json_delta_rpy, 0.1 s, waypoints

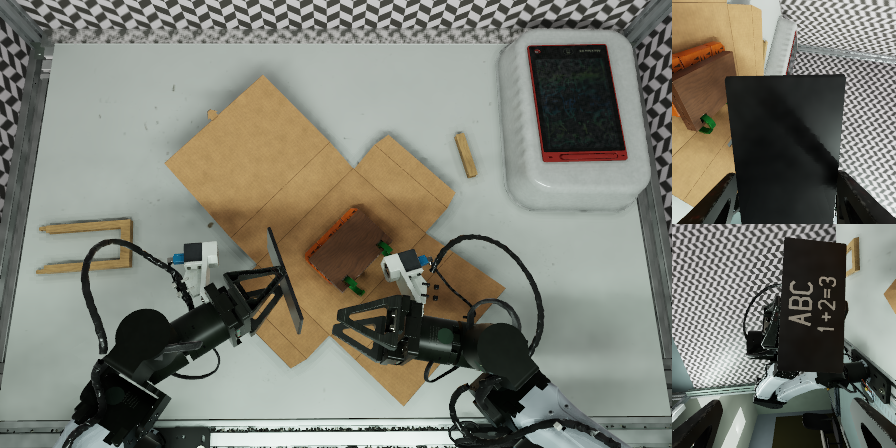R 185 -9 211, 17 98 3, -15 6 -99, 91. L 241 83 180, 54 -81 -23, 23 -13 97, 68. Camera 155 7 851, 25 -1 -97, -1 -100 1

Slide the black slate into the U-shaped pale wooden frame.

{"right": {"position": {"x": -0.2, "y": 1.0, "z": 0.6}, "rotation": {"roll": 0.1, "pitch": -0.2, "yaw": 0.0}}, "left": {"position": {"x": -4.1, "y": -7.8, "z": 31.4}, "rotation": {"roll": -3.7, "pitch": -5.2, "yaw": -2.7}, "grip": 0.58}}
